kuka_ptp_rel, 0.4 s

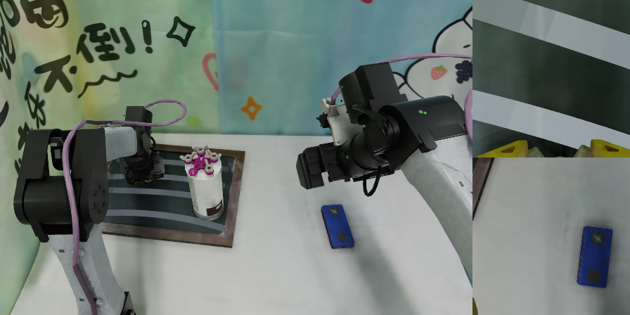R joints 18 71 82 -73 1 1, 262 -147 261, 44 13 -89, 29 -96 0, 90. L joints 4 108 66 -27 -7 -13, 403 281 28, 34 14 -93, 33 -94 -2, 34. Camera -118 -2 726, 65 5 -76, 7 -100 -1

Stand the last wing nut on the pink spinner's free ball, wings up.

R: GRIP(89.7)
L: PTP_REL {A1 -1.97, A2 -3.41, A3 -16.48, A4 27.97, A5 -5.26, A6 0.35}
L: GRIP(30.0)
